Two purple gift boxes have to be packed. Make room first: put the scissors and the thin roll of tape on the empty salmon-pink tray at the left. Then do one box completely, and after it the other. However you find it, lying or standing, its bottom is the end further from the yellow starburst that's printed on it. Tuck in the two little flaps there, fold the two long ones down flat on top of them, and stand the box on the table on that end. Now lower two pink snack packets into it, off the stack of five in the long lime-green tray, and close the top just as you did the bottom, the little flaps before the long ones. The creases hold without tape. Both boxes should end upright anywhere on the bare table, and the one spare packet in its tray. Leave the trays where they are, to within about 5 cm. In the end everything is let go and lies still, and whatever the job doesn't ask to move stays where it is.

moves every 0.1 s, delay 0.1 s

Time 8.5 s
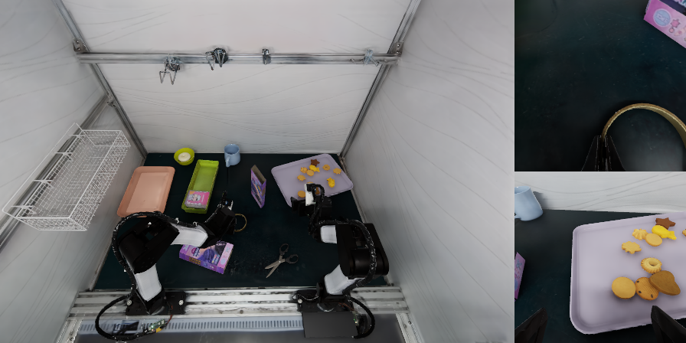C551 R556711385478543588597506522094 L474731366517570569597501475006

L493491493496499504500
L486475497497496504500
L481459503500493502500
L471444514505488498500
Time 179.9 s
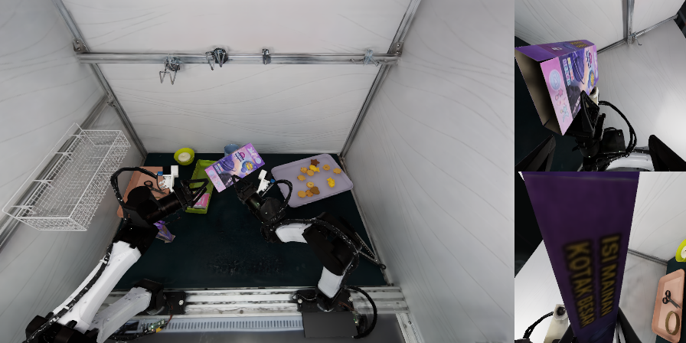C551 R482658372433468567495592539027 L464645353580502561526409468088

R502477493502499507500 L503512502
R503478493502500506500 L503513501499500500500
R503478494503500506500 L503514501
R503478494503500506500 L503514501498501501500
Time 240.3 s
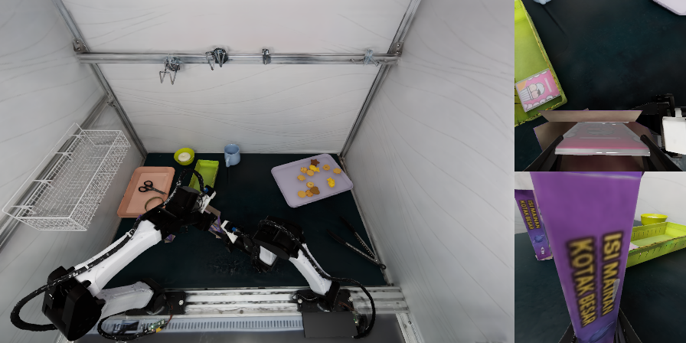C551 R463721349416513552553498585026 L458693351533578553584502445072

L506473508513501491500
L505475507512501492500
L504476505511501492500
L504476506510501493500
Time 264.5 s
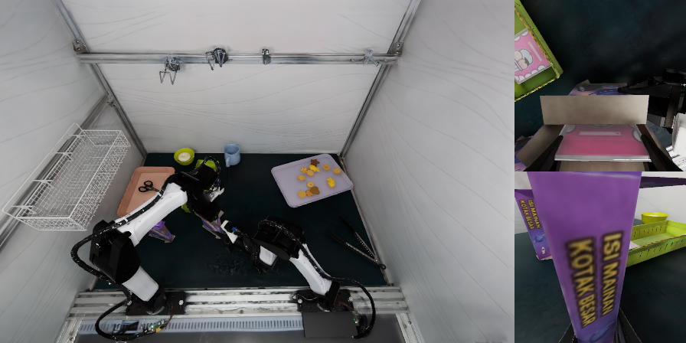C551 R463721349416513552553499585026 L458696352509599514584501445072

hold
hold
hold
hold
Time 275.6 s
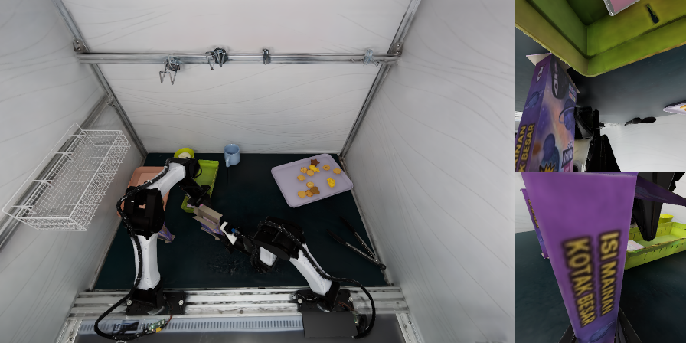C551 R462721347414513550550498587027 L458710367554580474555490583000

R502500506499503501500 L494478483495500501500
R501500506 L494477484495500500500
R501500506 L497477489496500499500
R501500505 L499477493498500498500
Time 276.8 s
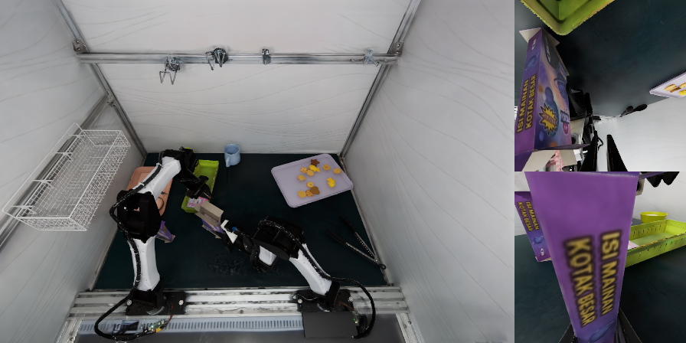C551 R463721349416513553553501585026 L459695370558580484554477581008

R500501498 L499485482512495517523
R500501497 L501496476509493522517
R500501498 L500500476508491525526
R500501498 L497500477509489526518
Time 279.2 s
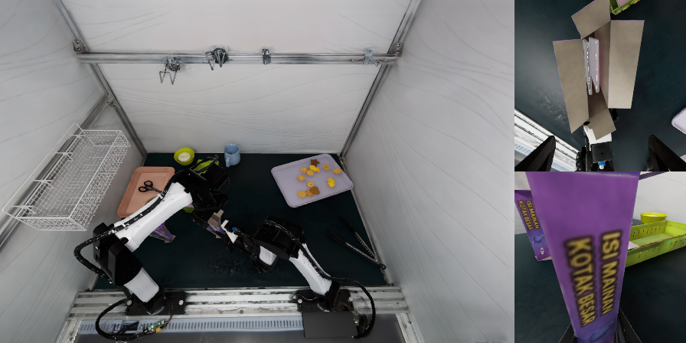C551 R463721349416513553553500585026 L466687347509599513555484582088

L496500498
L498501499
hold
hold
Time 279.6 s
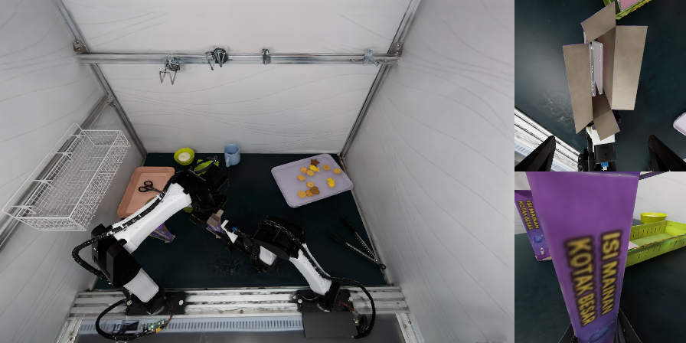C551 R463721349416513553553500585026 L465686346507599514555485582088

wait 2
L507507488501500499500
L513513476502499498500
L518516471504499496500
L514517483504498496500
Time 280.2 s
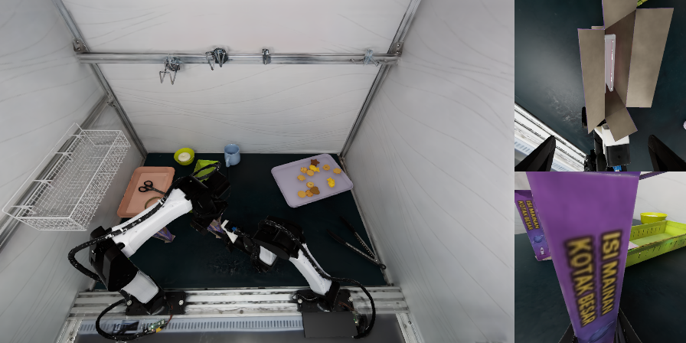C551 R463721349416513553553500585026 L466690339505599512556487582088

L508519498503497496500
L490518508502497497500
L476514511501498498500
L477506511501498498500
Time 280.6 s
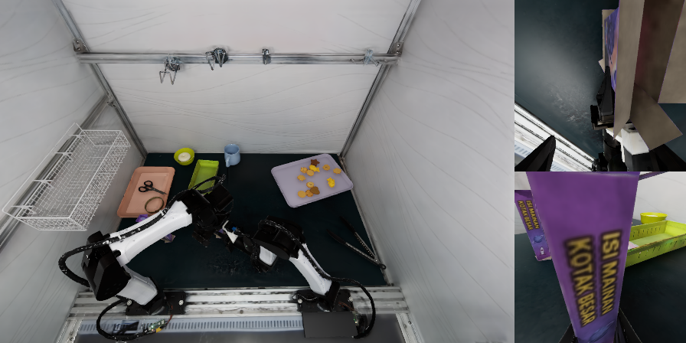C551 R463721349416513553553499585026 L467696334506599513556486582088

L483501510
L491502509502502498500
L494507509502502498500
L497510510502502497500
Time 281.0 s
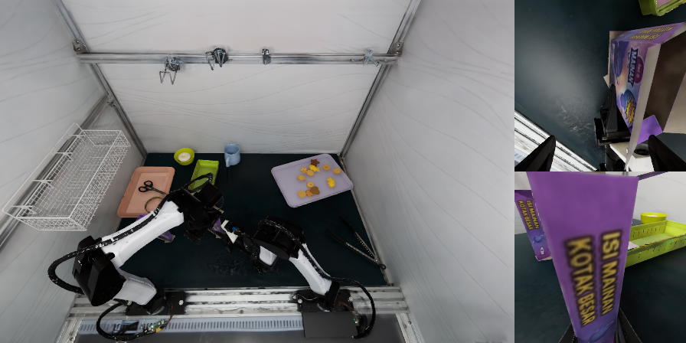C551 R463721349416513553553499585026 L459698337505599513553486584088

L499513507501502498500
L500515505
L501511504
L501511504
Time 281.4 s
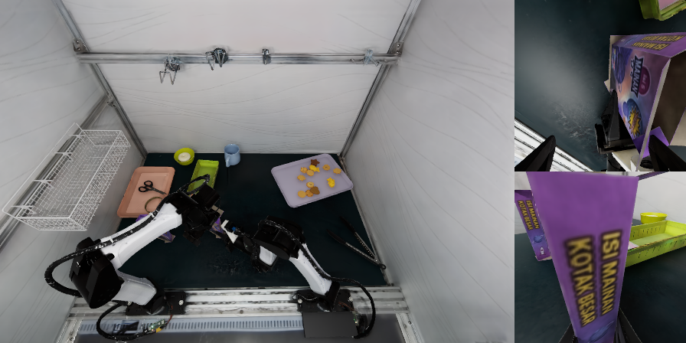C551 R463721349416513553553499585026 L457700337507599515553484583088

L495495500495501502500
L489481496491501504500
L476469508493501502500
L466462520496501499500
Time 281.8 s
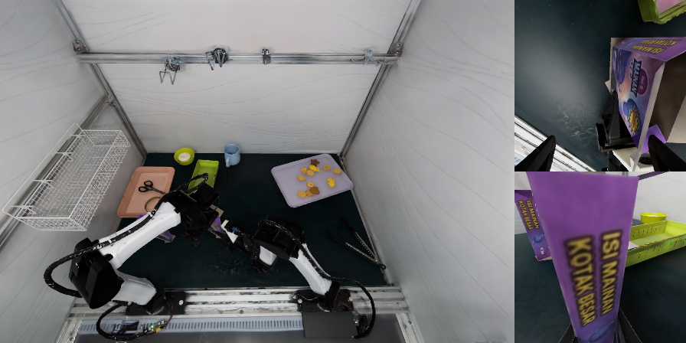C551 R463721349416513553553499585026 L456697338506599514553485583088

L460475524498502498500
L463488523498505498500
L470497520499507498500
L474504522501507498500
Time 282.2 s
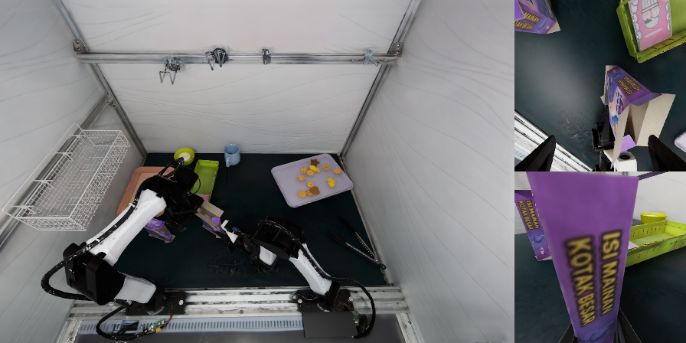C551 R463721349416513553553499585026 L442688346505599515550484585088

L476508525503506498500
L485520519502506498500
L494533513501505498500
L511529505499505499500
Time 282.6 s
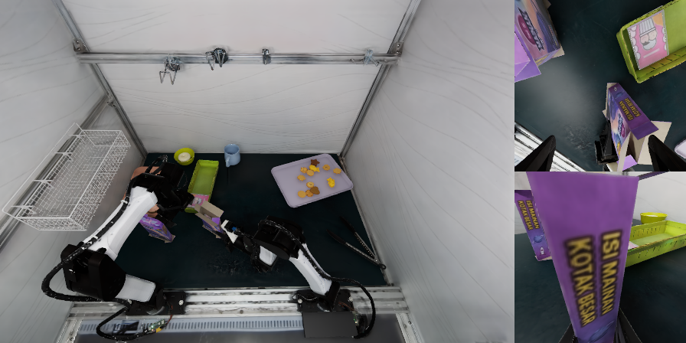C551 R463721349416513553553499585026 L433691349505599515552484584088

L523516503499503498500
L529504506501502497500
L530502505
L525503507502498497500
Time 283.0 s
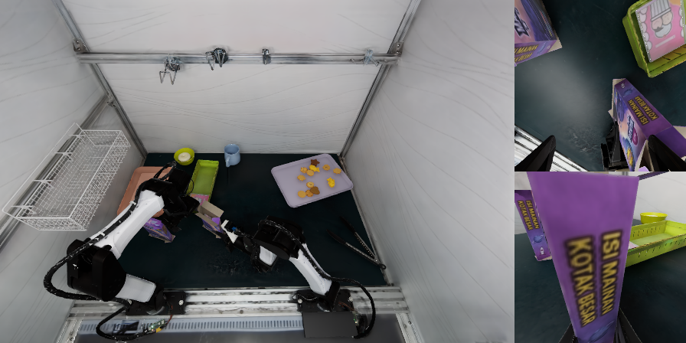C551 R463721349416513553553500585026 L438697347505599512556487582088

L521503508502498497500
L517506510503498497500
L513511511503498498500
L509517509
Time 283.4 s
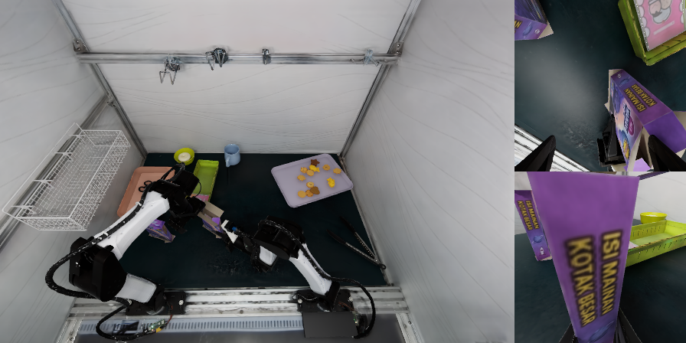C551 R463721349416513553553500585026 L443697346507599513555486582088

L505521506500499499500
L503516506
L503511506
L501496496496499502500
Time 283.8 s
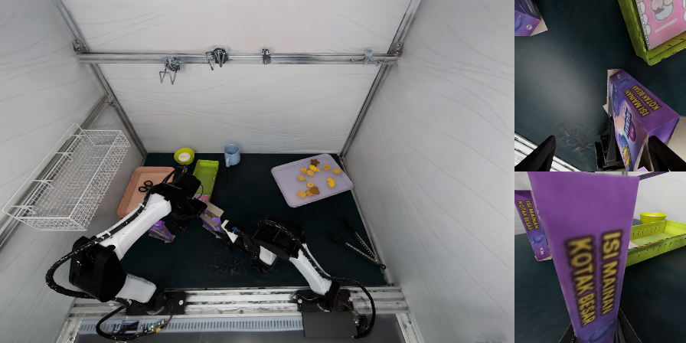C551 R463721349416513553553500585026 L444700346507599514554485582088

L500482487494499503500
L514469490496499502500
L527461497499499501500
L529473503
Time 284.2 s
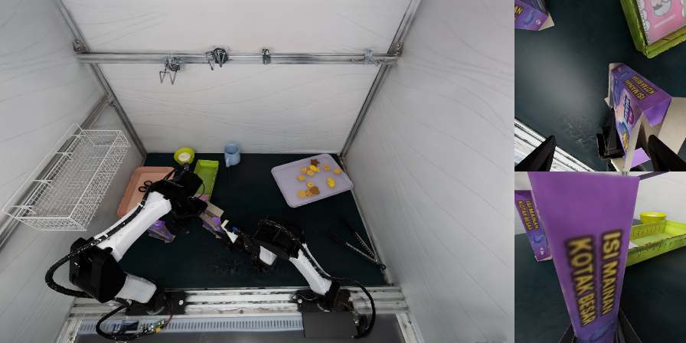C551 R463721349416513553553500585026 L447693344506599513555486582088

L521490505498498501500
L512503505497497501500
L509505506498497501500
L511501509
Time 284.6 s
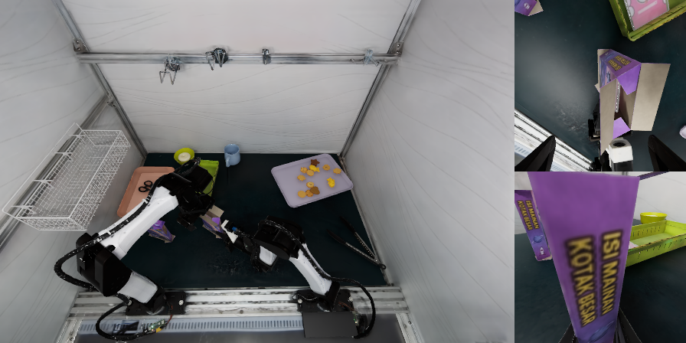C551 R463721349416513553553500585026 L454688345506599513555486582088

L512499510
L512500511
L511501510501500499500
L510501509
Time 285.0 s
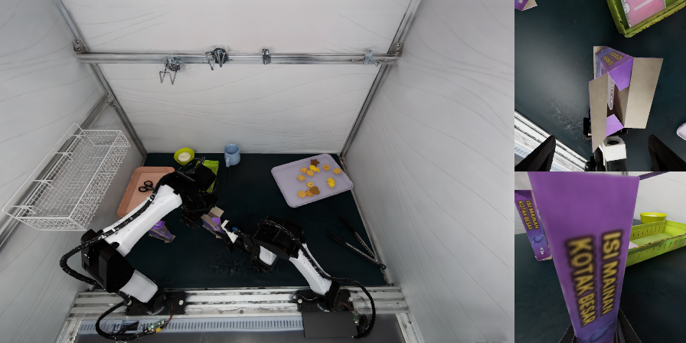C551 R463721349416513553553500585026 L457688346506599513554486583088

L507501508
L507501508
L506501508
L506501508
L506501508
L506501508
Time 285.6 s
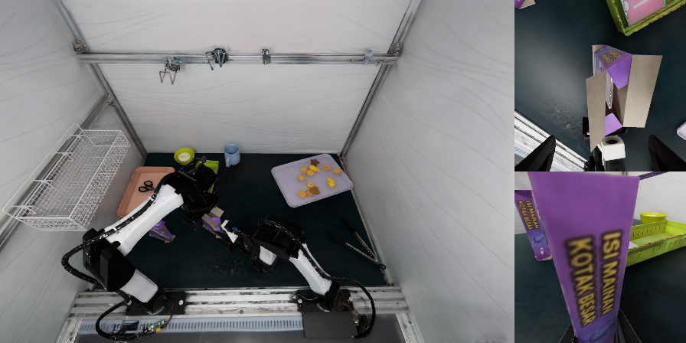C551 R463721349416513553553500585026 L457688346506599513554486583088

L505501507
L504500505
L502499502
hold
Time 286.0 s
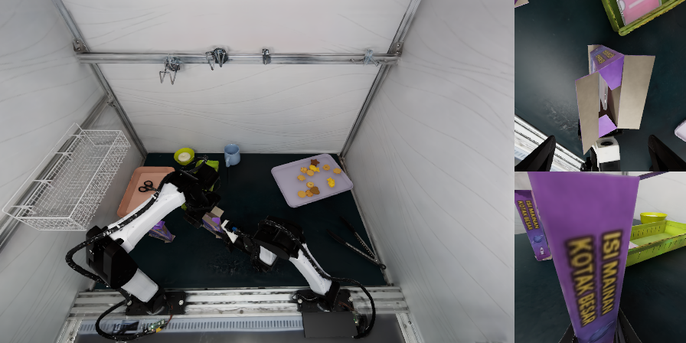C551 R463721349416513553553500585026 L459689348507599514554485583088

hold
hold
L502500505498500501486
L503500511497500501486
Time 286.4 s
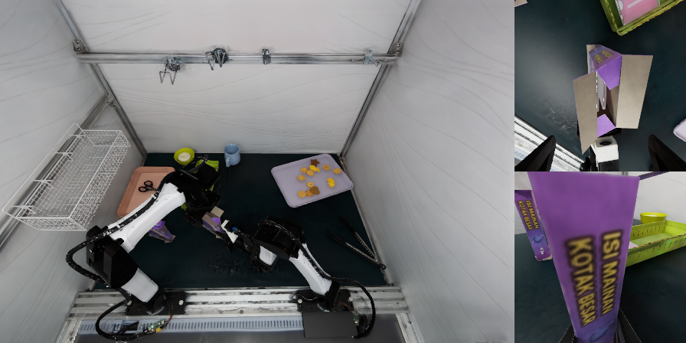C551 R463721349416513553553500585026 L459688349507599514554484583085

L505500518497500502473
L504501519495500503481
L504501520495500503471
L502500521495500503480
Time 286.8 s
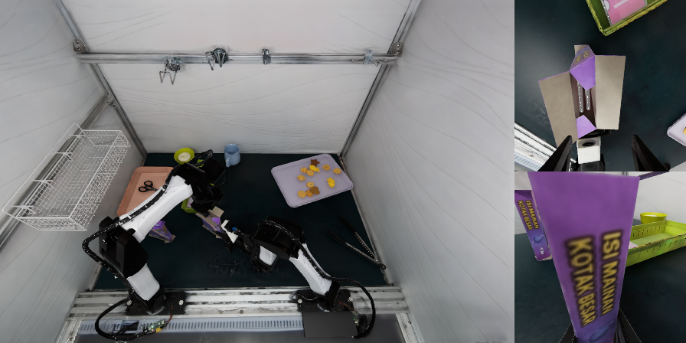C551 R463721349416513553553500585026 L463688355507599513554485583052

L501501521495500503470
L501501522495501503481
L504505526497501501478
L505510529499501500487
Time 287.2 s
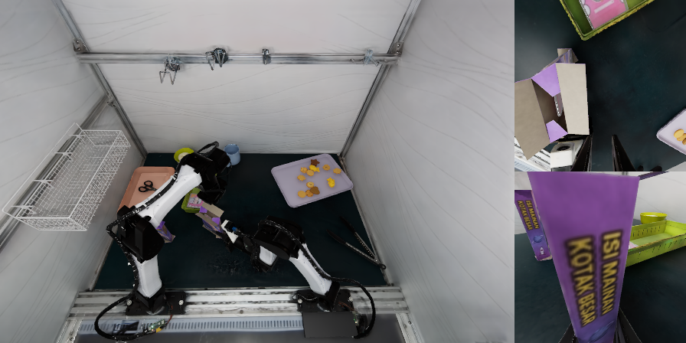C551 R463721349416513553553500585026 L467687365506599513554486583015

L503524521499501500489
L501535514500501499500
L496538502497501501500
L492535495495501502500
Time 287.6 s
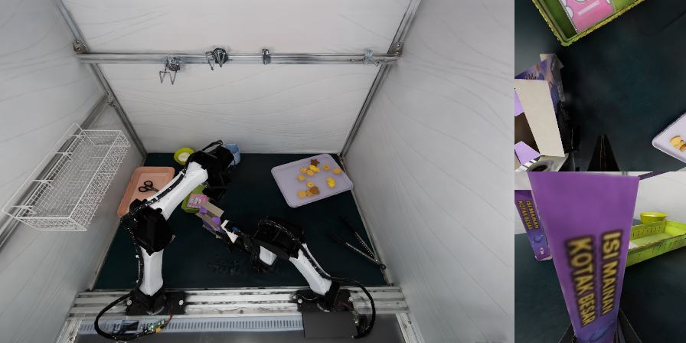C551 R463721349416513553553500585026 L468695371505599512554487583000

L493518497
L494509499
L493503498500501499500
L491502495
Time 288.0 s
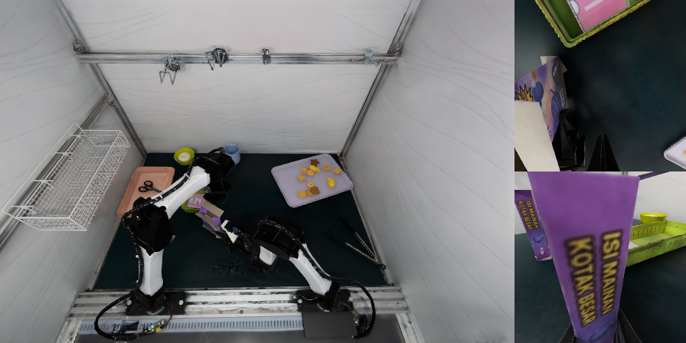C551 R463721349416513553553500585026 L468701370503600509555490583000

L488501489
L487496487
L487489486
L487486487501500498500
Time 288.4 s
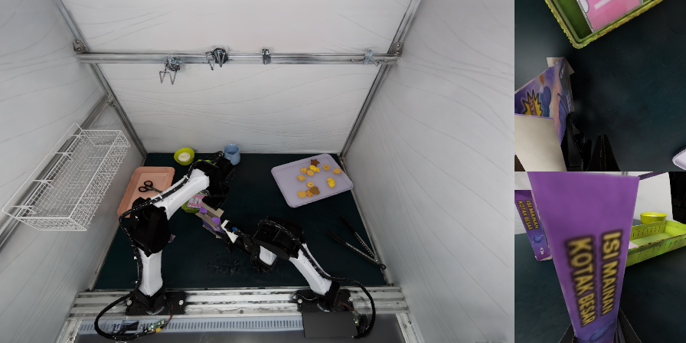C551 R463721349416513553553500585026 L466704366502600507555493583000

L488485489
L489485490
L488485488
L487485486
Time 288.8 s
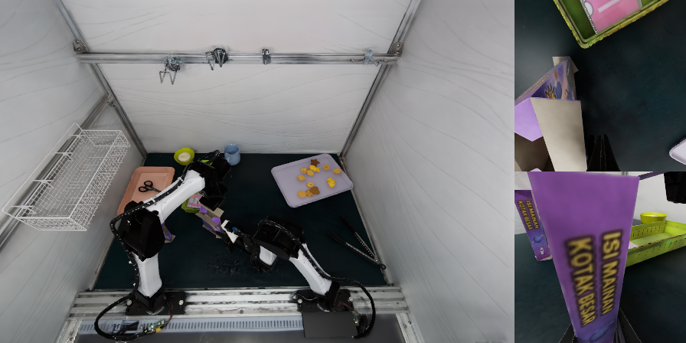C551 R463721349416513553553500585026 L465700365504599510555490583000

L485485482497500500500
L483485479497500501500
L487479484496500501514
L490474488496501502505
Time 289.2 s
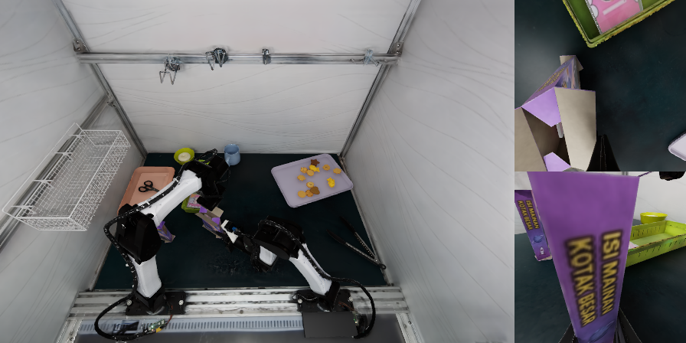C551 R463721349416513553553499585026 L463696363504599511554489583001

L494473488497501501514
L497478486498500500509
L499490480498500500528
L500493477500500499519
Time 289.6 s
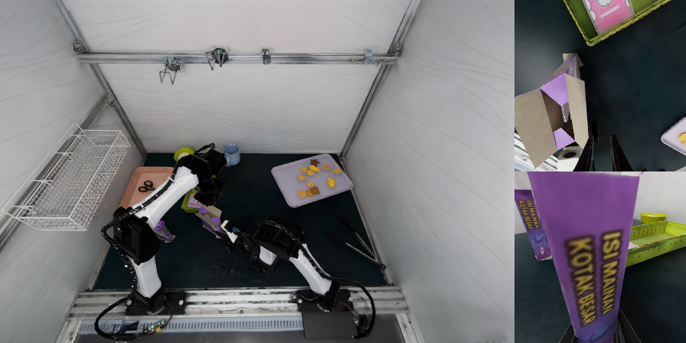C551 R463721349416513553553499585026 L463689362505599512554488583020

L501493472501500498529
L500493471502500498519
L499493481502499498511
L499495484502499499519
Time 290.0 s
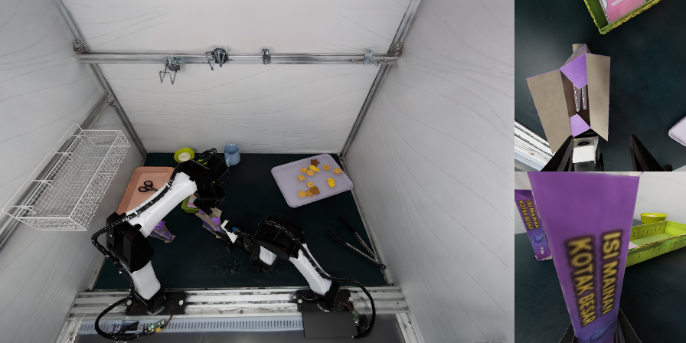C551 R463721349416513553553499585026 L464688355505599511555488582053

L498497486502499499519
L497499483501499499511
L497497487
L497496489502499499516
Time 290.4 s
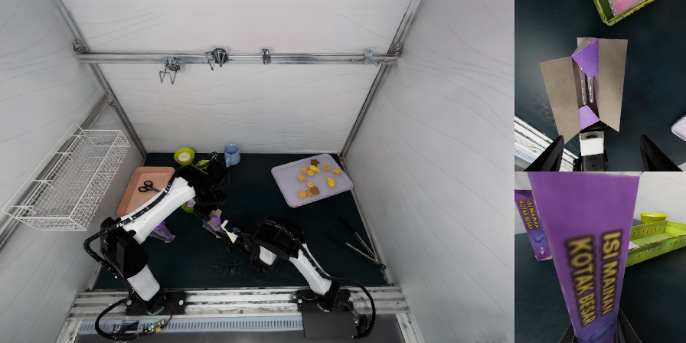C551 R463721349416513553553499585026 L465688351506599512555487583072

L497497490501499500516
L497498488501499500509
L496497487
L495497487
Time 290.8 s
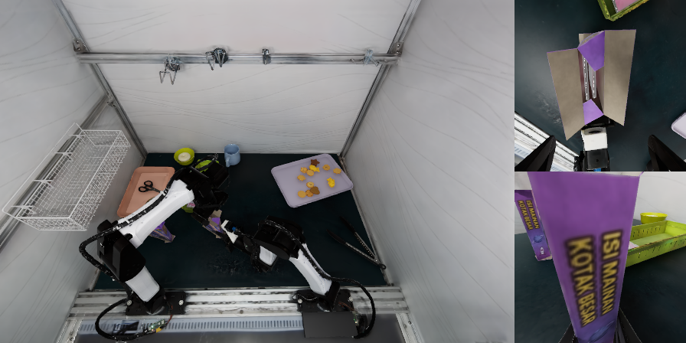C551 R463721349416513553553499585026 L465687349507599513554486583087

L495497490
L495498494
L495499496
L495499496
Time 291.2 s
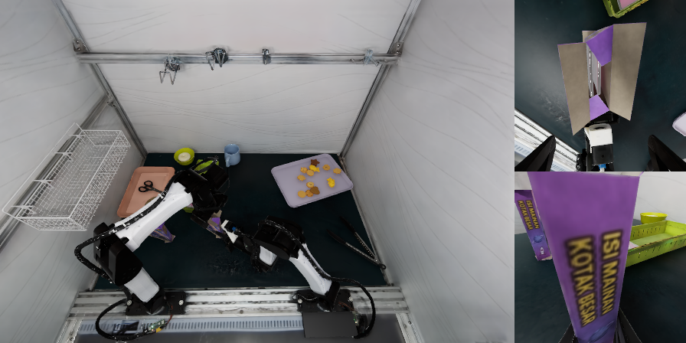C551 R463721349416513553553499585026 L465687347507599513554485583087

L495499496
L495499496
L496498497
L498498498
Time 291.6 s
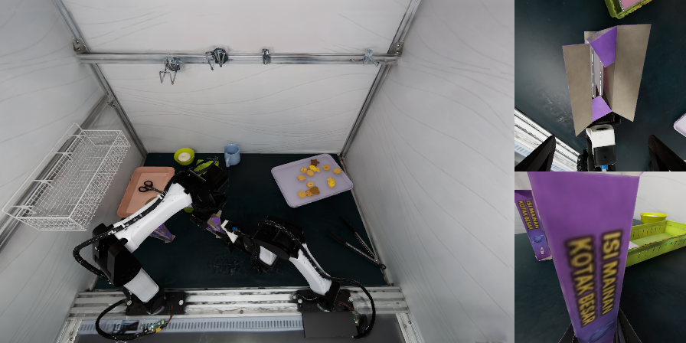C551 R463721349416513553553499585026 L465687346507599513554485583087

hold
hold
hold
hold
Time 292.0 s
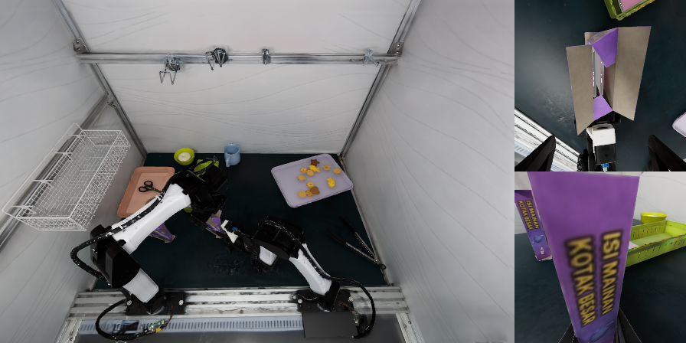C551 R463721349416513553553499585026 L464687346507599514554485583087

hold
L494505513501501499500
L488510526502501498500
L487511529502501498500
L489519527
L494528520501503499500
L497535510498503500500
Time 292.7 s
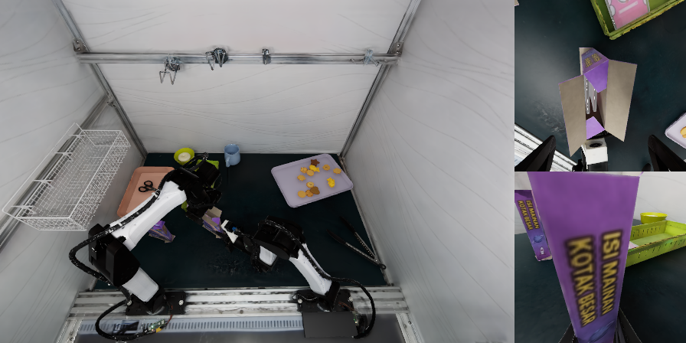C551 R463721349416513553553499585026 L459689352507598517552482583087

L497535504497502500500
L497522500497502499500
L496513496497502499500
L493501491
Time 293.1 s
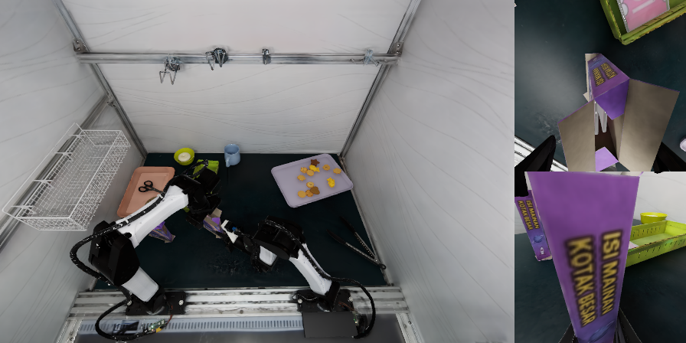C551 R463721349416513553553499585026 L457698351505599514554486583087

L489495484
L487492481
L487493481
L489497484499501498500
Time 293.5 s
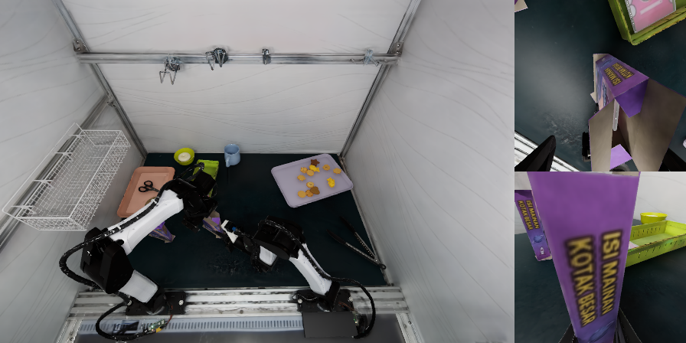C551 R463721349416513553553499585026 L454697347506599515554484583088

L491502486
L494507491499501498500
L498510497
L499515498
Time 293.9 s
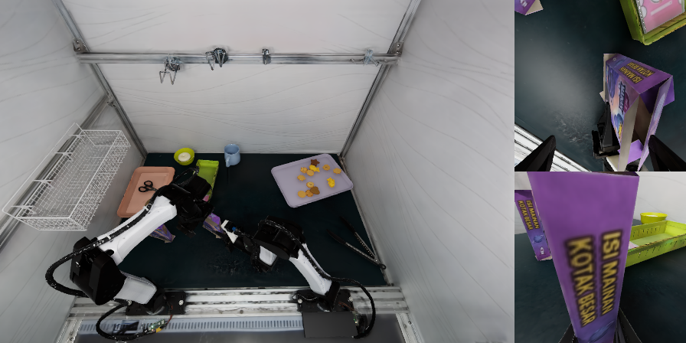C551 R463721349416513553553499585026 L451697343506599515554484583088

L499518498498501499500
L499513500
L500509501
L500509500497501499500
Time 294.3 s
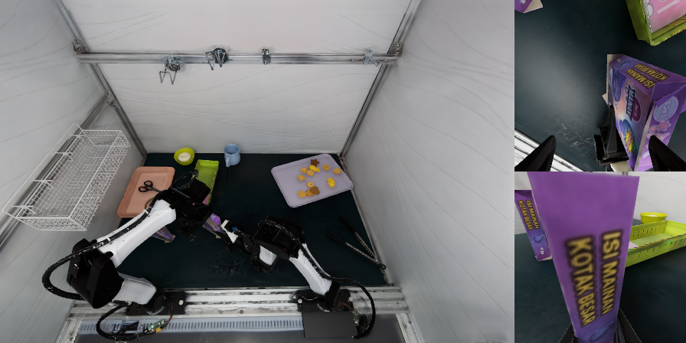C551 R463721349416513553553500585026 L451700342506598516554483582088

L499509500497501500500
L497498495494501501500
L494486490492500502500
L501475500494500501500
L508466512498500499500
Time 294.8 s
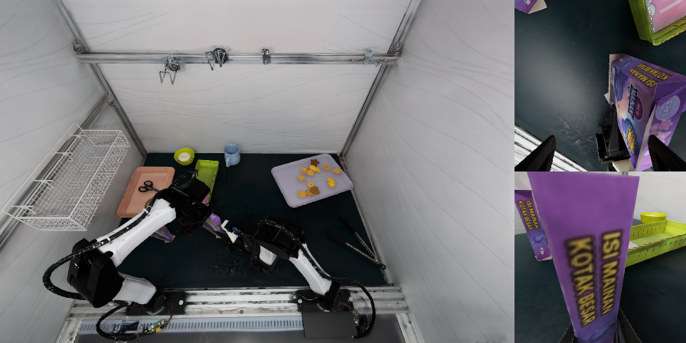C551 R463721349416513553553500585026 L450698341506599514554485583088

L516480524
L520498529500500498500
L517509524
L513509516498501499500
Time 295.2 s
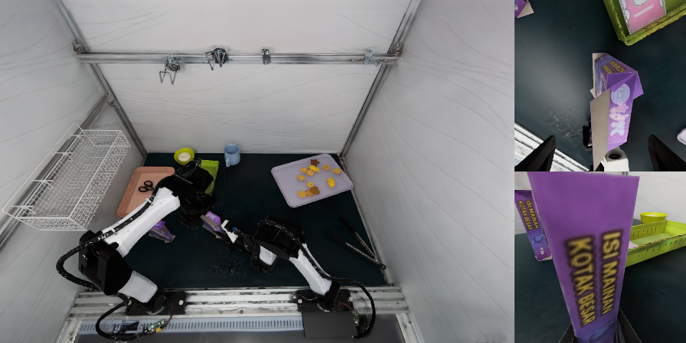C551 R463721349416513553553500585026 L454693348506599514554485583088

L510502511499501499500
L513492517
L518486524499500499500
L520488528
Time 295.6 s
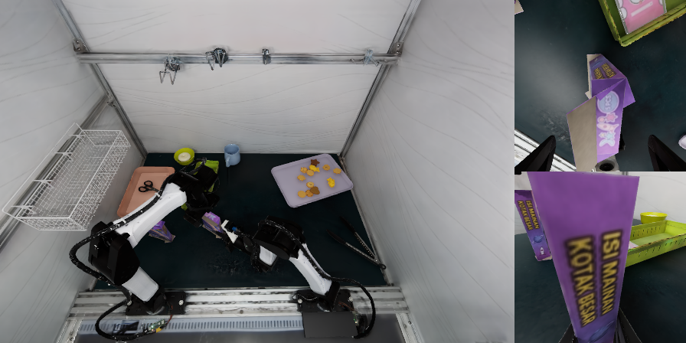C551 R463721349416513553553500585026 L457694353505599513554486583088

L519493525499500499500
L515498520
L514500517500500498500
L513505515
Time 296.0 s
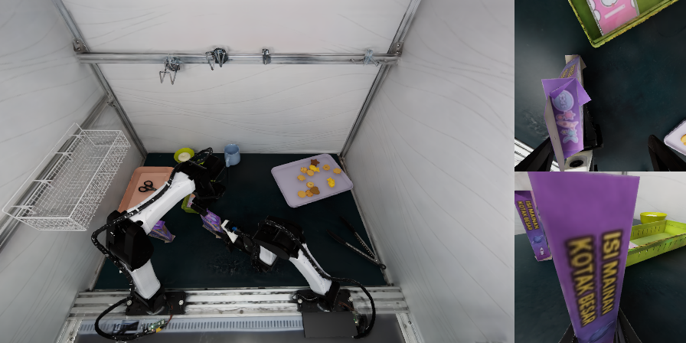C551 R463721349416513553553500585026 L462692361506599514554485583088

L511511512502500497500
L508518507500500498500
L505524502498500499500
L504519501
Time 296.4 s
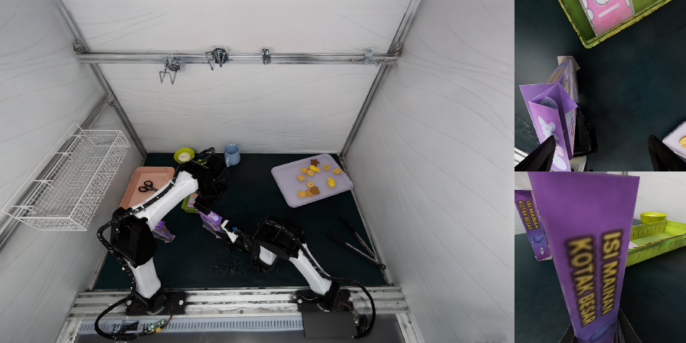C551 R463721349416513553553500585026 L463695363506599515554485583088

L505512502
L501498496496500500500
L498487490494500502500
L498475487496500501500
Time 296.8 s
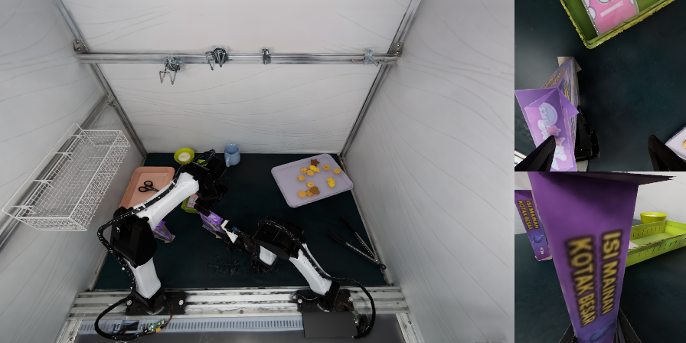C551 R463721349416513553553500585026 L463696363505599514554486583088

L499466485498500500500
L495472473499500499500
L491476465500500498500
L488479463
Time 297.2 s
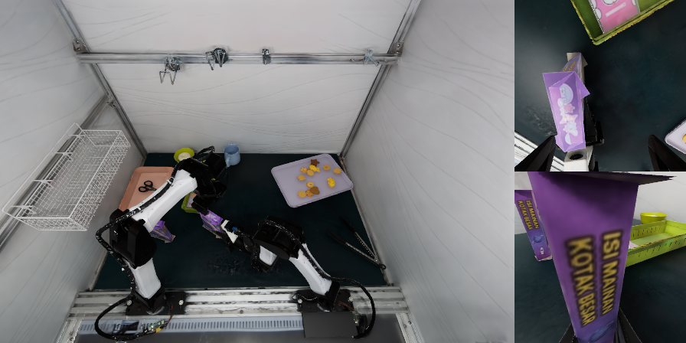C551 R463721349416513553553500585026 L462689359505599512555487583088

L492484473
L495492479
L497500482
L496501481
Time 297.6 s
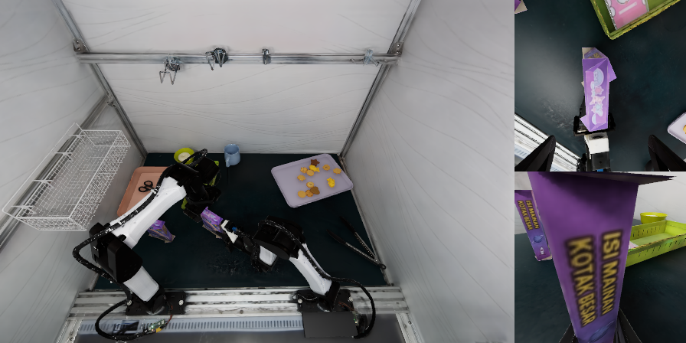C551 R463721349416513553553500585026 L459685350506599514554485583088

L497497484
L499495487
L499495489
L500497490
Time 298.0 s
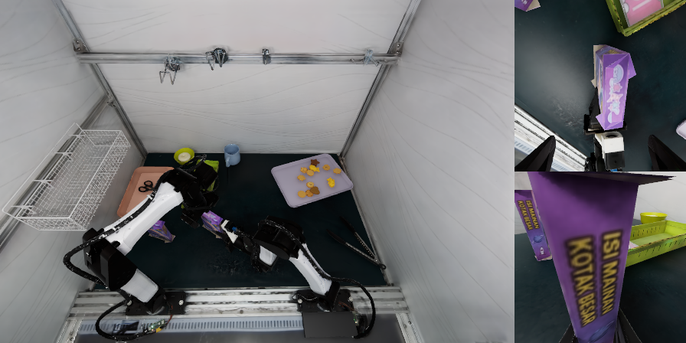C551 R463721349416513553553500585026 L457685346505599512555487583088

L499497490
L499497490
L501496493
L502495497
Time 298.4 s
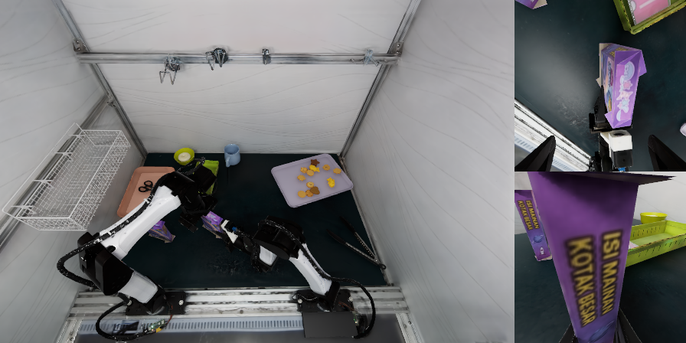C551 R463721349416513553553500585026 L456686343505599512554487583088

L502496499
L502497499
L502497499
L502497499
L502497499
L502497500
